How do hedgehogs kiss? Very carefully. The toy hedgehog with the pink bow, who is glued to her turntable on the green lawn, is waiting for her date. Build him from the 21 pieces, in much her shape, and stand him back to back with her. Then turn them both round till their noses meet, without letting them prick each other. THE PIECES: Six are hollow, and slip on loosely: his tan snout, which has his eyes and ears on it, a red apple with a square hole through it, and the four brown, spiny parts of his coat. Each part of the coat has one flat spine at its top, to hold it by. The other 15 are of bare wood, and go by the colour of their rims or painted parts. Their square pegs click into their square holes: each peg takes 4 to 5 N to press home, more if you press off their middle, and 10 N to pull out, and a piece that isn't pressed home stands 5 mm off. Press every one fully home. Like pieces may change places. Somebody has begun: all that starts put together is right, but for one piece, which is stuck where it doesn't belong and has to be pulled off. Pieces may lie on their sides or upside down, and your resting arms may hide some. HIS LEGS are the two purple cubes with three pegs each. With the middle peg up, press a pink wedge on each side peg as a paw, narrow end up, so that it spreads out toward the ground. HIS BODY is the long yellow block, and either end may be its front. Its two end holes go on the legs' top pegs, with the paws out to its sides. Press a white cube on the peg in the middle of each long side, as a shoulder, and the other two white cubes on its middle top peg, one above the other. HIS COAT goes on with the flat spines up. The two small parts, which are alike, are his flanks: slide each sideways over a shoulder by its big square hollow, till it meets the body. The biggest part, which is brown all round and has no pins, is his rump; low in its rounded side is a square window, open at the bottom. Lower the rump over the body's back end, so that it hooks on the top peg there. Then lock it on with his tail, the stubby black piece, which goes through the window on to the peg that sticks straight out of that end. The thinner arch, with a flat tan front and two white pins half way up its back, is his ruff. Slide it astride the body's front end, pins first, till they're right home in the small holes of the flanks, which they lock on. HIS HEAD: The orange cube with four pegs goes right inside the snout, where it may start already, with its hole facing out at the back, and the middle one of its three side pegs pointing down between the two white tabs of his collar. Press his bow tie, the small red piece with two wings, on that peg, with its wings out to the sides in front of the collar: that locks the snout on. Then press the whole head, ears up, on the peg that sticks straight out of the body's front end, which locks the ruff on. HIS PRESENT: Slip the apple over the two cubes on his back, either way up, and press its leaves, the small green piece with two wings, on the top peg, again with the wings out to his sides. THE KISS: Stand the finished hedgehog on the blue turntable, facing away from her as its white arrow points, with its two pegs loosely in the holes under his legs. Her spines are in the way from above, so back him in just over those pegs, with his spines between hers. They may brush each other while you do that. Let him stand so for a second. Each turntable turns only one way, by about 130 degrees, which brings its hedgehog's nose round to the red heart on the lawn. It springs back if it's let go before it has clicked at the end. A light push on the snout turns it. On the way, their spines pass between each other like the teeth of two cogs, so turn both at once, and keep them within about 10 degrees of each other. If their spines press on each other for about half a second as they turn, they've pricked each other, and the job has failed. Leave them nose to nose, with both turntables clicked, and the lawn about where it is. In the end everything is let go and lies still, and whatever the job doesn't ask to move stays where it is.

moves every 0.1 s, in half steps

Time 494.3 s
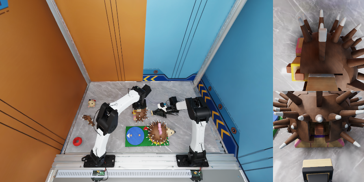C549 R533714371404526495495502600020 L502695370500598517600499506031

R458474500499496524490
R462476501499496520490
R465480497498494516490
R467482496498494512490
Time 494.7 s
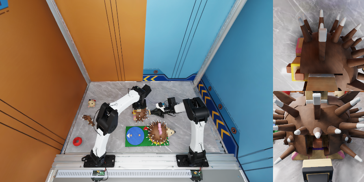C549 R528712372402521496496501600020 L502695370500598517600499506031

R471486492497492510490
R478492489495494511490
R487490494497494508490
R494490497501496508490
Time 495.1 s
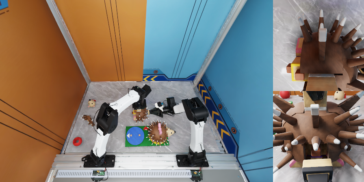C549 R526711372402519496496501600020 L502695370500598517600499506031

R495490497501494508490
R495490497501494508490
R493492495499494506490
R493492493499494506490
R493492493499494506490
R493492493499494506490
R493492493499494506490
R493492493499494506490
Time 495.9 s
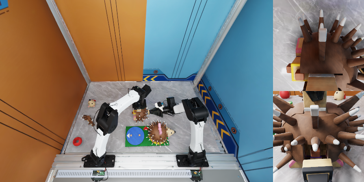C549 R526711372402519496496500600020 L502695370500598517600499506031

R495492495499494506490
R495494497499496506490
R496496499
R496498499
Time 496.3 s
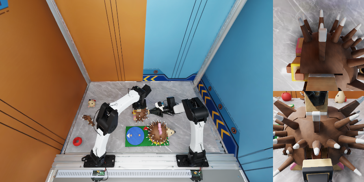C549 R526710372402517495495500600020 L502695370500598517600499506031

R498500498
R497502496
R497504496
R497504496
R497504496
R497504496
R497504496
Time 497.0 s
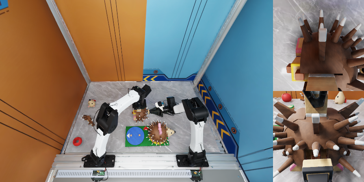C549 R526709372402516495495500600019 L502695370500598517600499506031

R497504496
R497506496
R497506496
R500506498
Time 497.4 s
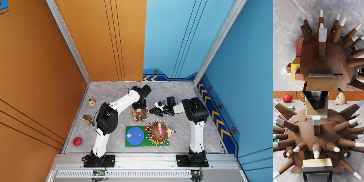C549 R525709372401516494494499600019 L502695370500598517600499506031

R500508498
R502508498
R495508497498506498490
R489508495498512498490
R491508495497512496490
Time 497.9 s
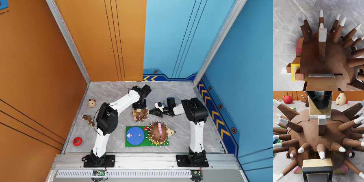C549 R525710370401515495495502600019 L502695370500598517600499506031

R493504507501510496490
R498500518506508497490
R502502516504508497490
R502504514503508495490
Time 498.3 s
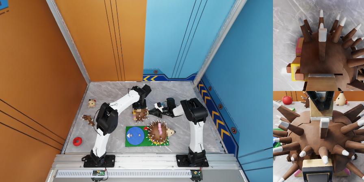C549 R524709370401515496496501600019 L502695370500598517600499506031

R502506512501508496490
R504506512501508496490
R503508510501506496490
R503508510501506496490
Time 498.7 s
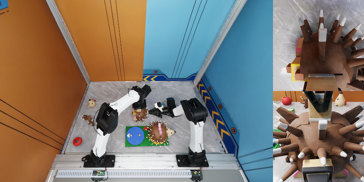C549 R524709370401514496496501600019 L502695370500598517600499506031

R503508510501506494490
R503508510501506494490
R503508510501506496490
R504506512503506495490
R504506512503506495490
R502506512503506495490
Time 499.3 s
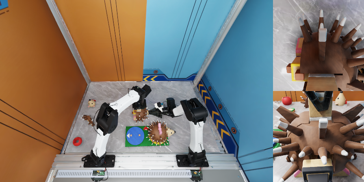C549 R524709370401515496496502600019 L502695370500598517600499506031

R504506512503506495490
R504506512503506495490
R502506512503506495490
R502506512503506495490
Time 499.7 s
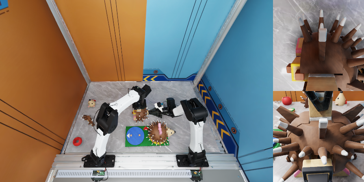C549 R524709370401515496496502600019 L502695370500598517600499506031

R502506512503506495490
R502506512503506495490
R504506512503506495490
R503506510503506495490
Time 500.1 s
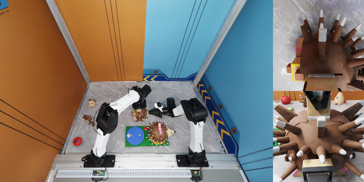C549 R524709370401516497497502600019 L502695370500598517600499506031

R503504508504504497490
R503502506
R503502506
R503502506
R499504508
R497504510
R497504510
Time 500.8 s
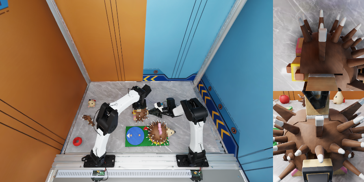C549 R524710371401516498498502600019 L502695370500598517600499506031

R497504508
R497504508
R497504508
R497504506
R497506506
R497504506
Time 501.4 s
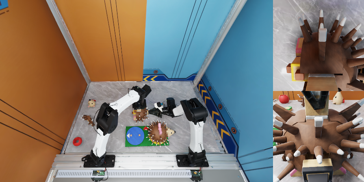C549 R524709371401516498498501600019 L502695370500598517600499506031

R499506506
R499506506
R499506506
R499506506
R499506506
R499506506
R499504504
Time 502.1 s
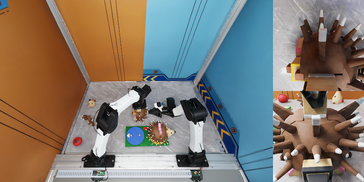C549 R524710372401516499499501600019 L502695370500598517600499506031

hold
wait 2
R496498499
R492498497
R492498497
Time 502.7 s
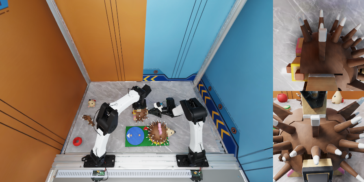C549 R523710372401517499499500600019 L502695370500598517600499506031

R495498497
hold
hold
hold
hold
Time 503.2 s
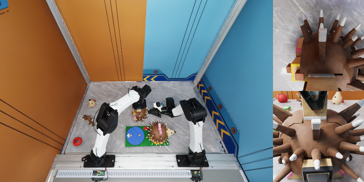C549 R522710372401516499498500600019 L502695370500598517600499506031

hold
hold
hold
hold
hold
